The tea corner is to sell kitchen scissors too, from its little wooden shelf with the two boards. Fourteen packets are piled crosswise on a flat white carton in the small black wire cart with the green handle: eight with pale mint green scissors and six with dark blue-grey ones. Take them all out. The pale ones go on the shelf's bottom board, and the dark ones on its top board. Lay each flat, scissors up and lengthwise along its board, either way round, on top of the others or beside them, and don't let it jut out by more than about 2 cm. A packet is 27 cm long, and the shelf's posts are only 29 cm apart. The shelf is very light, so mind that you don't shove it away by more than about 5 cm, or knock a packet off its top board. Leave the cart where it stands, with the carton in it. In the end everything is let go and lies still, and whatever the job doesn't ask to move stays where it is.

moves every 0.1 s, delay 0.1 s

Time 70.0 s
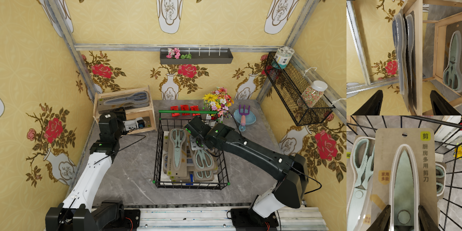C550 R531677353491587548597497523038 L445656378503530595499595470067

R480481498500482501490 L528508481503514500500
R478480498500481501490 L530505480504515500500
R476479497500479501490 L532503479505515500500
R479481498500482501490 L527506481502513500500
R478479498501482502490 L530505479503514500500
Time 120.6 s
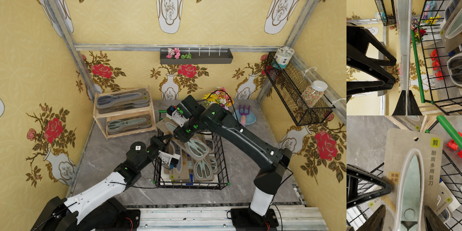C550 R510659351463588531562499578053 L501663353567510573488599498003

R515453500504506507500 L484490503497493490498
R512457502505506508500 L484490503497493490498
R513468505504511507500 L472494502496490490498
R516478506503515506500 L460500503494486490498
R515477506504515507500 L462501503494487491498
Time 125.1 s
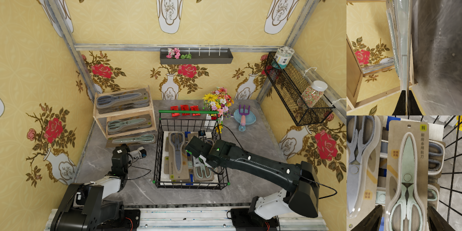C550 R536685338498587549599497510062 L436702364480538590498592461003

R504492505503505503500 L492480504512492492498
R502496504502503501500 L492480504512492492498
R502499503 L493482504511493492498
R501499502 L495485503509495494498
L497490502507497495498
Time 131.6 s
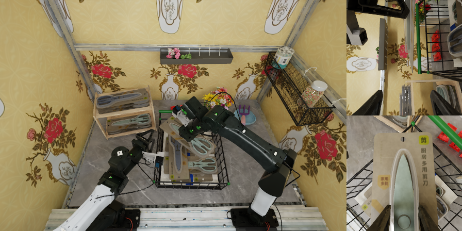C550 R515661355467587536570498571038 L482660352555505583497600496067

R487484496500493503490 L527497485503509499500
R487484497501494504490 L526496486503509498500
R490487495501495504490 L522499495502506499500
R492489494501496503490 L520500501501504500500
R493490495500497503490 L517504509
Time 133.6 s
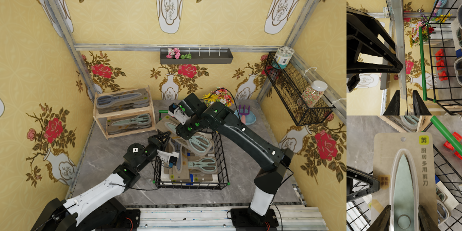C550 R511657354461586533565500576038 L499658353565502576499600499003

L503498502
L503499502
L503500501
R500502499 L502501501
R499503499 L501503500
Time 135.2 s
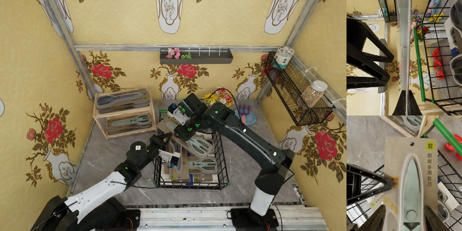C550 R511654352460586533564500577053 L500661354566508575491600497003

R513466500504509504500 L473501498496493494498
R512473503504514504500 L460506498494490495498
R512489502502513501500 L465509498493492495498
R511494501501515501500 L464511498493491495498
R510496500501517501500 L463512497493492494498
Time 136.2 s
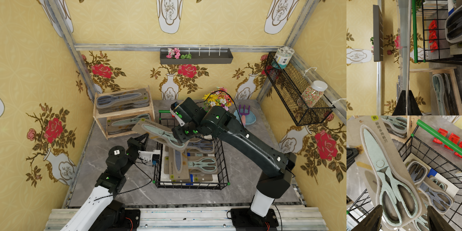C550 R510652348469584545583500556062 L470663354543511590495599490003

R507505500503522503500 L458512498495490493498
R508505501503520503500 L465512498496491493498
R508508500503519503500 L466512498497491493498
R508510500503519502500 L465511499498490493498
R508508500503517502500 L465509500498490493498
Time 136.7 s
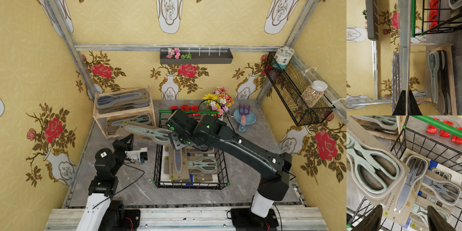C550 R509659345478584549592501540062 L452666355526513596499599486003

R507509500503517502500 L464510501499488494498
R508514500502517501500 L464511501499487495498
R508513501502514500500 L470510501500489495498
R508515501502514500500 L469511503501487496498
R507518502502514499500 L468513505501485497498
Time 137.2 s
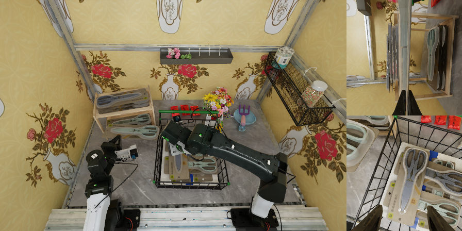C550 R508665341484584552596502526062 L438669356510516598503599483003

R507522501501513498500 L469517507501483498498
R506523502501513498500 L472517508502482498498
R507523503501512497500 L479516508502484499498
R507523503501511497500 L485514508503486499498
R508521503501510497500 L492512508504489499498
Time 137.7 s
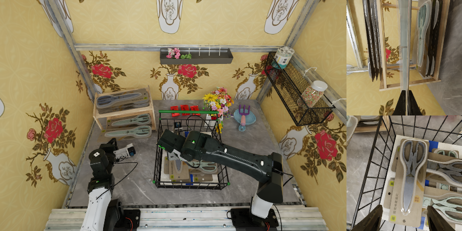C550 R507673339490585551599503515062 L430681359492526596505596474003

R508520503501509496500 L495513508504490499498
R508518504501508496500 L497510507504491498498
R508517504502507496500 L498507506504492498498
R509513505502506496500 L496499504507493497498
R509511505502506496500 L497498503507493497498
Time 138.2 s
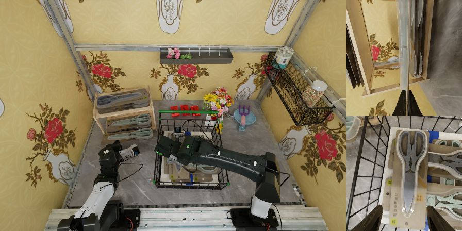C550 R507680337493586550600503509062 L431690362485532594502595468003

R509509506502506496500 L497499502506494496498
R510510506502505495500 L499499502506495496498
R510510505502504495500 L498500502506495496498
R510509505502504495500 L499500502506495496498
R510508505502504495500 L499500502506495495498
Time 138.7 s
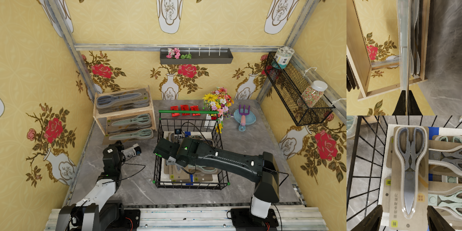C550 R507682337494586550600503506062 L432694363483534592501594466003

R510506506502504495500 L499498501506495495498
R510506506502503495500 L498497501506495495498
R511505506502503495500 L497495500507495495498
R511504506502503495500 L497494500507496495498
R511504506502503495500 L497492499507497495498
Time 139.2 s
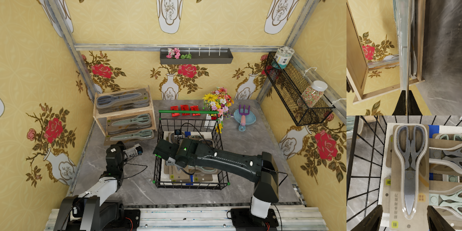C550 R507682337495586550600503505062 L432695364480535592502594465003

R511504506502502495500 L498492499507497495498
R510504506502502495500 L498493499507497495498
R509503505501502496500 L498493499507497495498
R506501503501501497500 L498493499506498495498
R504500501 L499494500505499497498
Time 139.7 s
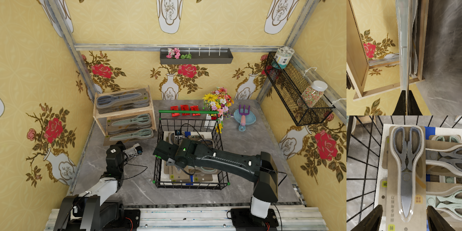C550 R509683338499585552600499504062 L432695364480532593505595469003

R503500501 L499494500504499498498
L500496500
L500498500
hold
hold
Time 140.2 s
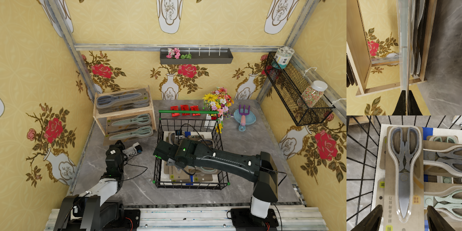C550 R509683338499585552600498504062 L432693364479529593507596472003

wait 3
R494502504500499502500 L499497507501501501498
R490505509501498504500 L499493514502502501498
R489517517501499505500 L497495525
R489529523501498504500 L494494534501501501498
R489524518500498503500 L495489530503502501498
R489525514500498503500 L496487531504502501498
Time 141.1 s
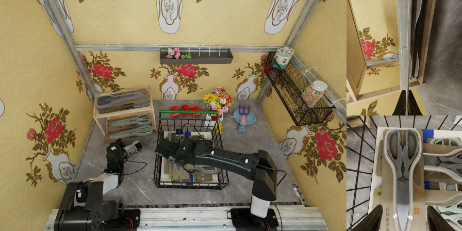C550 R510691345501585553600498502062 L430695371479532592508595469003

R489525512500498504500 L495489534504502501498
R491528509499498503500 L494494540
R492529509499498503500 L492495542501502501498
R492525505498498502500 L493493541
R493520502498498502500 L493493541
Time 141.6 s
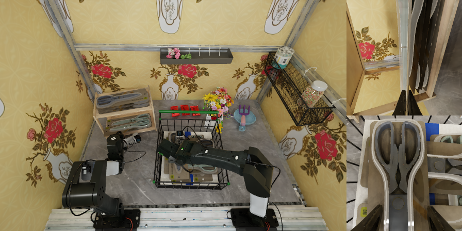C550 R511700348501584554600498501062 L427695385478531593508595470003

R493515500498498501500 L493494540503502501498
R494514499497498501500 L492494539503502501498
R495514499497498500460 L495503527501502501498
R495514498497497500460 L497512517498502501498
R498514497496498499460 L500522506492502500534
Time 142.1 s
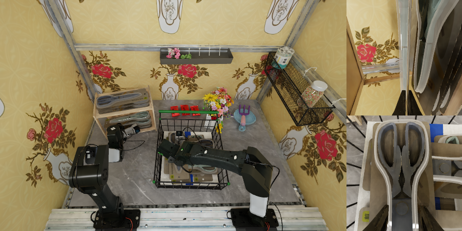C550 R509700349499584555600500501038 L424696394478530593508595471003

R499515496496498499463 L501527501486502498534
R500515496496498498463 L501519503485502498522
R501515495495498498463 L500516504483502497500
R505510493494498496490 L499508505487502497500
R508504492493498494490 L499502505491502498500
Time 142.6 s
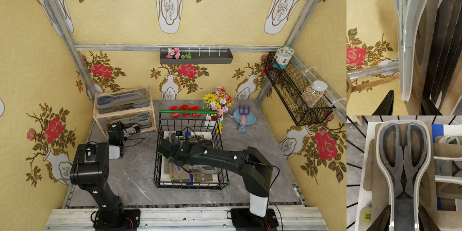C550 R509700349499584555600500501038 L424700396479541589510591460035

R508489492493498494490 L501501496494501498500
R506474492494498495490 L503501489495501499500
R505473493495498496490 L503502488496501499500
R496467498498495500490 L507507477495502499500
R488464502500491504490 L511513467493503499500
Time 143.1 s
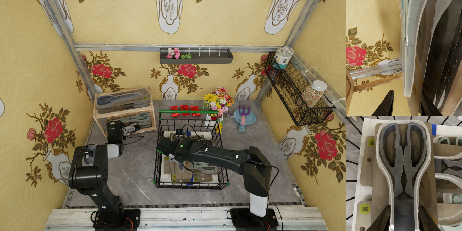C550 R511695347504587550600493504038 L424698393479541589510591460035

R488461505501485504490 L517510466493506499500
R490460506501480504490 L521502472495509499500
R495455506500476504490 L531494474496515499500
R496445506501473507490 L537492470496519499500
R495443505502475508490 L540490469496520500532
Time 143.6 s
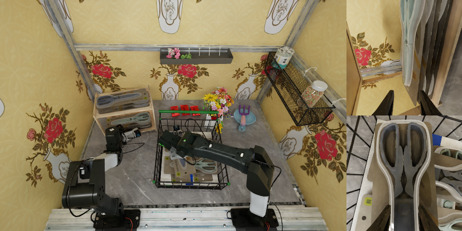C550 R512690350497589546597491523038 L431691384488538592508593463035

R493445503503476509490 L539491470497520500532
R491450501502477508490 L538494472496519500516
R491461499502483507490 L527507478493515501500
R491461499502484507490 L527506479494514501500
R491458498503484508490 L529505477495514501500
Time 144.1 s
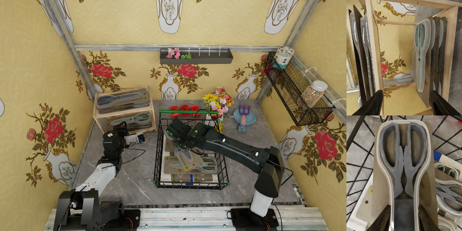C550 R513681351487590542590493544038 L442679376505529595502595470067

R491453499503483509490 L534499473496516501500
R492451501504483510490 L536493473499517501500
R492451500504484510490 L536494474499516501500
R492453499504484509490 L535499475498516501500
R492455498503485509490 L537502475498516501500
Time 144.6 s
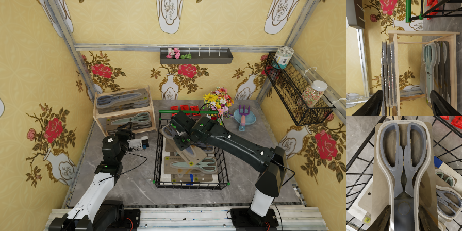C550 R513674352479590538582495558038 L455668367523519596499598481067

R492457498503486509490 L537503476499515501500
R492460497503487509490 L538504476499515502500
R492463497503487508490 L538505477499515502500
R491465497503487508490 L537504477500514502500
R491466498503489508490 L532507480500512502500
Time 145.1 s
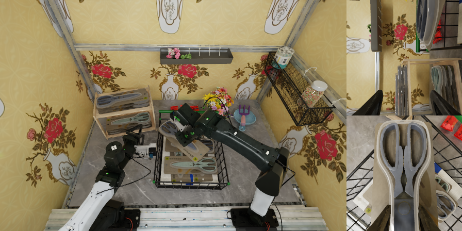C550 R513667352473590535574496568038 L471661358542509590498600491067

R491468499503489508490 L532505481500511502500
R491470499503489508490 L533502482502511501500
R490475499502491507490 L524503487501508501500
R489476501503493507490 L522503488501507501500
R488476502503494508490 L522502488502507501500
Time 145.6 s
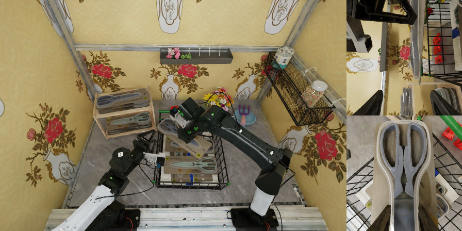C550 R513662353469589533568497573038 L484659350557503582499600497067

R489478502503495508490 L526501486502509501500
R490479501503496508490 L526502486502509501500
R490480500503497508490 L522504496501506502500
R490480500503497508490 L520506503500504502500
R490480500503497508490 L517510511498501504500
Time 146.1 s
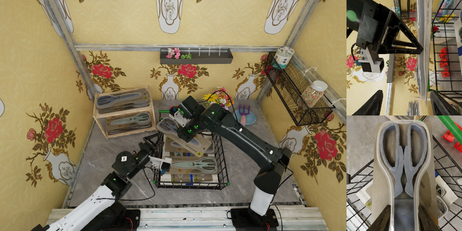C550 R513662353468589533567497574038 L493656346565497576502600502067

R489480500503497508490 L514507513498500504500
R491482500503497507490 L510501510499500503500
R493486501502498505490 L508493509
R495491501502499504490 L508493509
R497494501502500503490 L509497509
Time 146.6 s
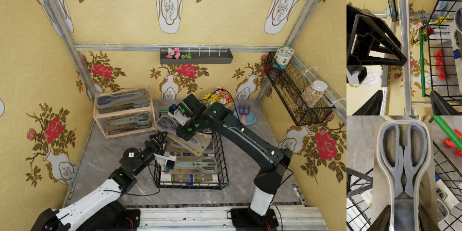C550 R511658353462587533565499576038 L497658350566500575500600499067

R499497500 L509499509
L509499508
L508498507
R502500498 L507498507499500503500
R502500498 L506498507499500503500
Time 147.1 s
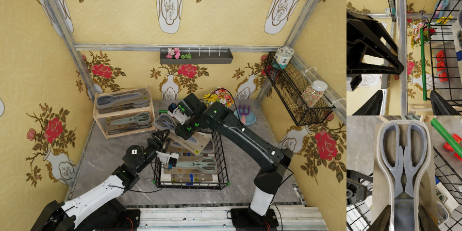C550 R510657354461586534565500576038 L499658352566500575500600499067

R502499499 L505500506499500503460
L504504504498500504460
L504504503498500504460
L504504503499500503472
L504504503499500503483
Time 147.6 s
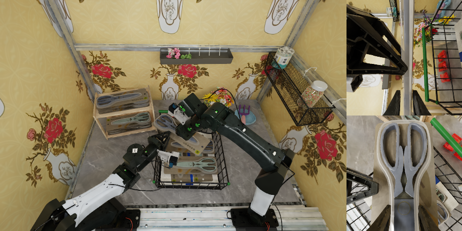C550 R510656354460585534565500576038 L500657353565500576500600499003

R501503500 L503501502500500503500
R500504500 L503503501499500503500
R500505500 L502505501499500503500
R499506499 L501505501499500503498
R499506499 L501505500499500503498
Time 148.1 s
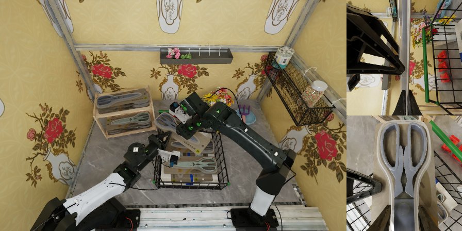C550 R511656354460585535565500576038 L500657353565501576500600499003

R499505499 L501505500499500503498
R498505499 L501505500
R499505499 L500505500
R498505499 L500505500
R498505499 L500505500
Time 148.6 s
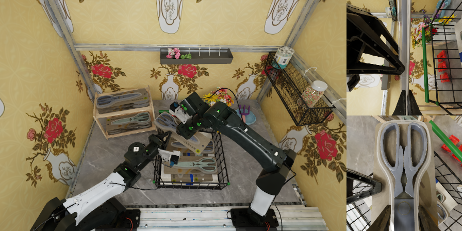C550 R511656354460585535566500576038 L500657353565501576500600499003

R499505498498500498517 L500505500
R500505498498500498517 L500504500
R503501495498500497515 L500505500
R510491494 L498495500500499496498
R514472495502500502500 L491489501501496494498
R513456495505499505500 L486492502500494496498
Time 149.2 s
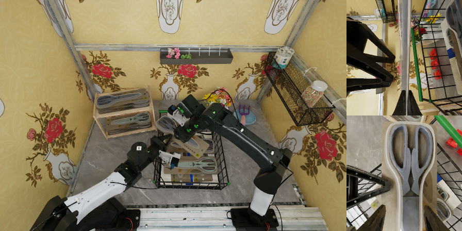C550 R511656352462587532565500576053 L500663353564511576489599495003

R510455495506494507500 L472495501498488499498
R508462494507489508500 L461496499498484501498
R512480489505484505500 L451493499498481501498
R516487486504480505500 L447494499498479501498
R516489489504482505500 L456498500497482500498
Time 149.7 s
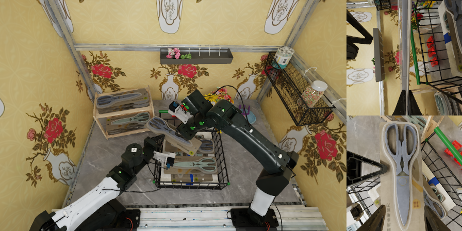C550 R512651349456585530556500583053 L488661352551515585485599492003

R517493490505480506509 L457497499497482500498
R517498489506478506509 L455495500497481500498
R516499489505480506505 L459490500499483498498
R516502490505480506500 L458481501501482497498
R516507489506479506500 L457475501501481496498
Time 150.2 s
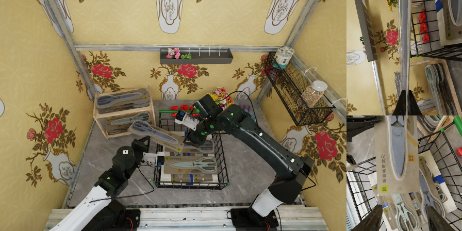C550 R519657345451585520538500592062 L473663351531523592480596482003

R515507491505482506500 L463475502502484495498
R516509491505483505500 L462472505502483493498
R514511492505483506500 L462471508502482492498
R512507493504486505500 L470473507503485491498
R512508493504488505500 L471471510503485490498
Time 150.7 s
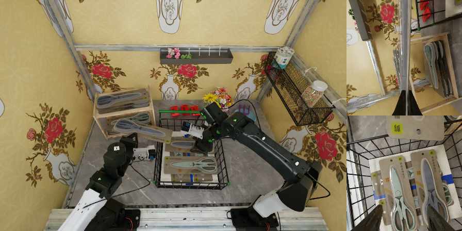C550 R526668340450586510522501598062 L458656353511525596483596477003

R510509493504488505500 L471474513502484490498
R512513492503489505500 L469473516502483490498
R512512493503489504500 L470472516503483489498
R509509495503490505500 L474473514504486489498
R508507495503491505500 L477475514504487489498
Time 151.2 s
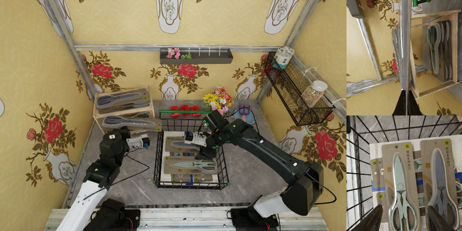C550 R530679338451587504511501599062 L448652359494531595489594469003

R507505495503492505500 L480474513505488490498
R507503496502493505500 L483476512506489490498
R505497498502495506500 L487479508507492491498
R504496498502496506500 L488480506507492491498
R504496497502496505500 L489479506507493491498
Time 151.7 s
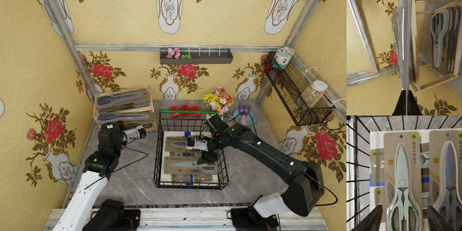C550 R532685336452588501505502600062 L443650363486533593495594466003

R504495497502496505500 L490478507507493491498
R504495497502497505500 L489478507508493492498
R504495497501497505500 L490479507508493492498
R504495497501497505500 L490480506508493492498
R504494498501497505500 L490480506508493492498
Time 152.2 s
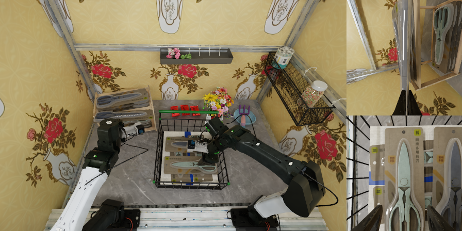C550 R533688335452588500503501600062 L441648365482535592498593464003

R504495498501497505500 L490480506508493492498
R504493498501498505500 L492481504508494492498
R503491498501498505500 L494481503508495492498
R502489499501498506500 L495482502508496493498
R502489499501498506500 L495482502509496493498
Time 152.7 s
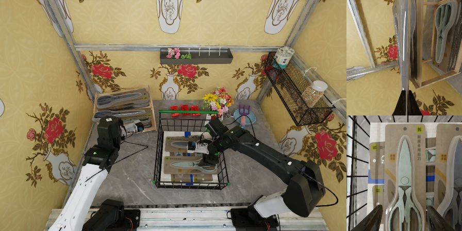C550 R534689335452588500501501600062 L440647366480535591499593464003

R502489499501499505500 L495483503509496493498
R502489498501499505500 L495483502509496493498
R502491498501499504500 L496483502508497494498
R501494498500499503500 L498484502507498495498
R501499498 L499487502506499497498
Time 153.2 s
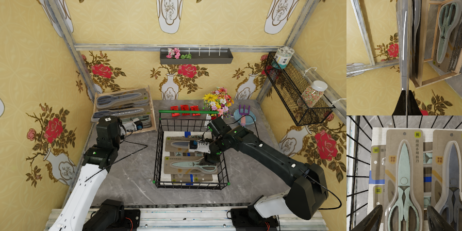C550 R534686335448586501501499600062 L438645366479533592505594467003

R501501498 L500491501504500499498
R501502498 L500496500
hold
hold
hold
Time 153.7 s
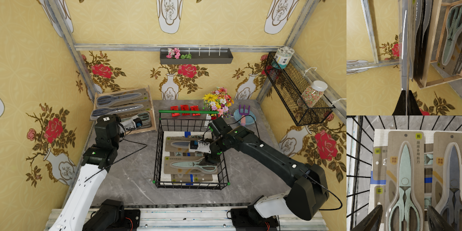C550 R534686335448585500500500600062 L438643366479529593506596472003

L500502499
L500502500
L500502500
L500502500
L501503500
L501503500
L501502500
R494502506502502501500 L501499507501502500498
R488505512504503503500 L502495514503503499498
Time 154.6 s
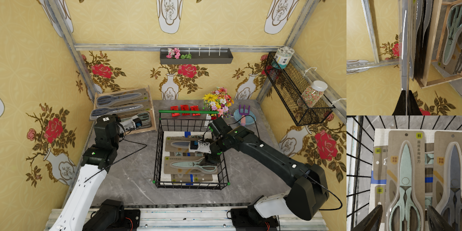C550 R534686335448585500501500600062 L438642367479529593506596472003

R478515513504504503500 L498496528503502499498
R471525512504503502500 L496498540
R474523510503502501500 L497497534
R479526509502502500500 L496496534503502500498
R481526508503502500500 L495493536503502500498
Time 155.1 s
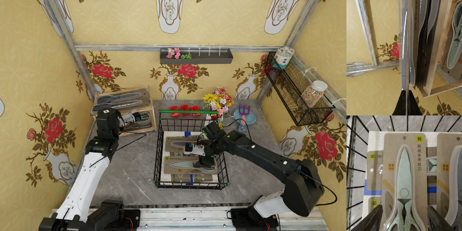C550 R527695336446584501502500600062 L435645378479530593506595470003

R484523506 L496491533504501500498
R486524505 L495495536
R489521508 L495498538502502500498
R490517508503501500500 L495497533
R493518505501500499500 L494497534502501499498
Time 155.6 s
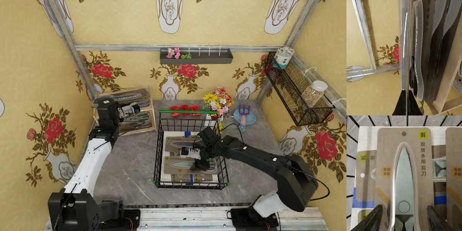C550 R525702335447585501502501600062 L432646391478530593506595470003

R494518502500500498500 L494498534503501499498
R496515501 L496505528501501499498
R496514500 L497516518499500499498
R497514499500500497460 L501522506493501498534
R498514499499500497460 L502525500488501497534
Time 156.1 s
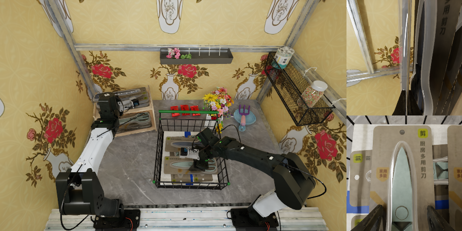C550 R524703336446584501502500600043 L430648399478531593506595470014

R499515499499500497460 L502524501485501496521
R501515501499501496463 L502523502482501496500
R503515499499501495463 L501519504485500496500
R504515499498501495463 L500517504487500496500
R505510496496502493490 L501521495489499496500
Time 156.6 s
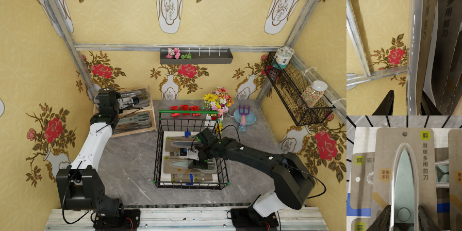C550 R523703336445584501501500600038 L430646401479538590507592462035

R506506493495502492490 L502523486490499497500
R505491492495502492490 L506523476492500497500
R503476493495501492490 L509520468493501498500
R502474494496501494490 L508516470494501498500
R499466499499499497490 L511512477496502498500
